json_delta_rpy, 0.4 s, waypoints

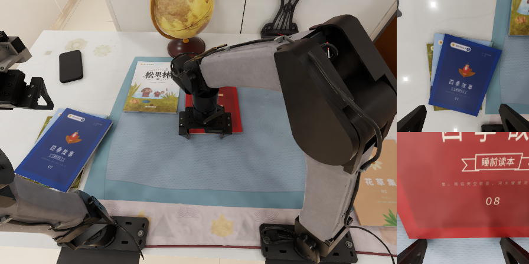R 266 4 12, -1 0 -100, 4 -100 0, 92. L 233 399 177, 25 -1 -97, 0 -100 1, 91. Camera -45 -5 545, 51 5 -86, 5 -100 -2

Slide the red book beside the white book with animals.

{"right": {"position": {"x": 46.6, "y": 0.9, "z": 1.3}, "rotation": {"roll": -0.5, "pitch": 0.2, "yaw": -2.7}}, "left": {"position": {"x": 0.0, "y": -0.2, "z": 0.0}, "grip": 1.00}}
